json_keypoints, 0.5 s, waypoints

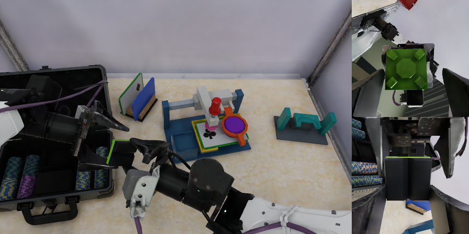R 268 93 241, 43 90 3, 63 -32 71, 56. L 282 121 254, 0 -92 -40, 62 -32 72, 82. Camera 8 5 719, 61 -2 -79, -1 -100 2
{"right": {"points": [216.8, -15.3, 237.8, 244.1, 105.2, 214.0, 291.6, 81.3, 268.0]}, "left": {"points": [282.5, 230.5, 302.3, 313.7, 104.4, 291.0, 250.7, 136.9, 217.3]}}

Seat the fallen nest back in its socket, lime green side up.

{"right": {"points": [217.8, -15.7, 238.7, 258.6, 98.1, 229.7, 280.2, 87.1, 254.2]}, "left": {"points": [277.9, 229.7, 300.8, 297.7, 111.2, 270.9, 260.0, 131.4, 227.8]}}
